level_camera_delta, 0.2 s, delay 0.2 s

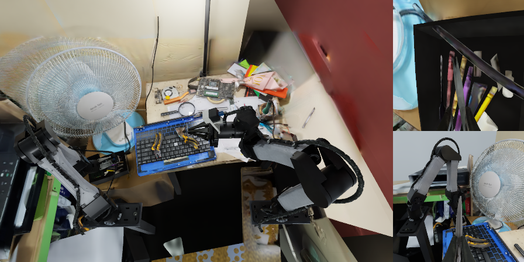R -34 668 353, -100 1 -1, -1 2 100, 6. L -466 1048 373, 19 89 41, 31 34 -89, 16. Camera 888, -2 88 47, 100 2 0

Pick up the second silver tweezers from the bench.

R499498501501500501496 L507476489498500498499
